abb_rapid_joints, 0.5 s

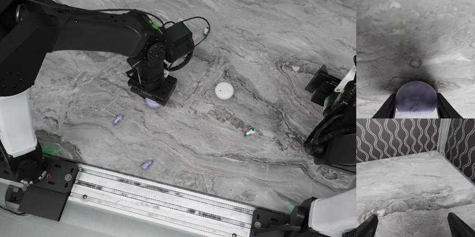R joints -3 90 15 57 6 7, 368 -349 95, 93 -18 -31, -21 -97 -8, 90. L joints -43 110 69 -49 1 -28, 248 83 16, -1 1 -100, -22 -98 -1, 49. Camera -97 -71 723, 39 10 -91, 24 -97 -1
T_ROB_R: MoveAbsJ [-2.8,89.6,14.9,56.7,6.4,7.0], vmax, fine, tool0;
T_ROB_R: g_MoveTo 90.2;
T_ROB_L: MoveAbsJ [-42.9,109.8,68.9,-48.9,0.8,-28.4], vmax, fine, tool0;
T_ROB_L: g_MoveTo 49.0;

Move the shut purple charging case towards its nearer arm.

T_ROB_L: MoveAbsJ [-41.4,100.0,67.2,-56.7,0.7,-21.9], vmax, fine, tool0;
T_ROB_L: g_MoveTo 45.6;
